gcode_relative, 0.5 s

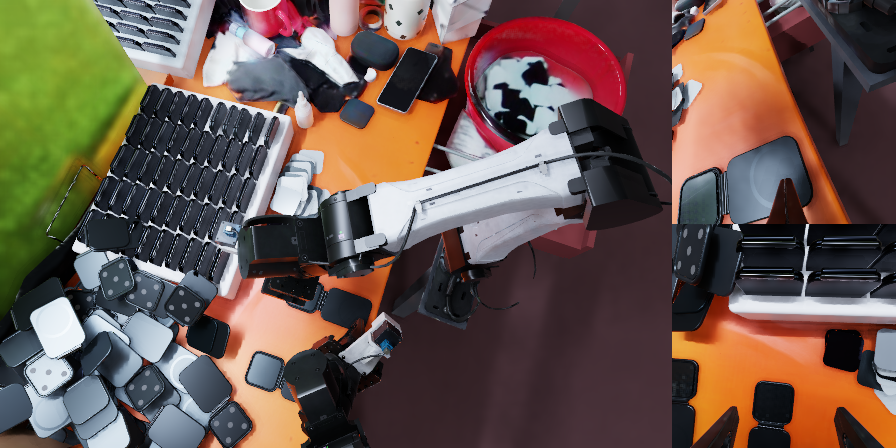R 273 -91 109, 41 8 -91, 11 -99 -4, 69. L 131 -54 30, 1 -80 -60, -90 25 -35, 0. Camera 146 7 770, 11 -28 -96, -93 -36 0

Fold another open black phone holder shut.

T1 G91 G1 X-8.7 Y17.5 Z-54.5 A0.2 B14.8 C1.2 S77.3
T2 G91 G1 X-0.5 Y-0.4 Z-0.3
